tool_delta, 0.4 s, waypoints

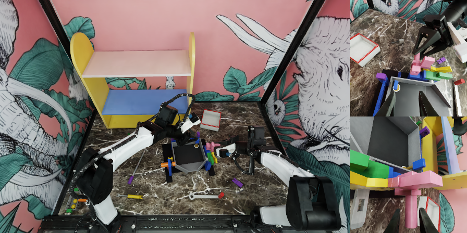R 210 742 434, -75 51 42, -10 -71 70, 24. L 82 672 440, 81 57 17, 28 -11 -95, 31. Camera 878, 0 77 64, 100 0 0

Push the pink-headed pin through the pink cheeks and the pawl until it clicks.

R507493476504502503499 L481468449515496491499
